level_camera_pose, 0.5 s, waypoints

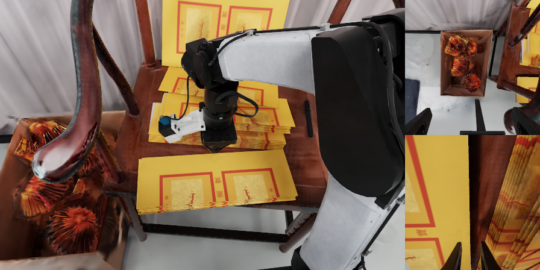R 46 502 332, 1 100 0, -9 0 100, 24. L -332 248 270, -5 89 45, 99 0 12, 95. Camera 562, 3 81 58, 100 -4 0
R511626333501600500491500600024 L417562318495589545599500512095

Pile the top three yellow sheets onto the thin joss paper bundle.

R512632332501600499491501600023
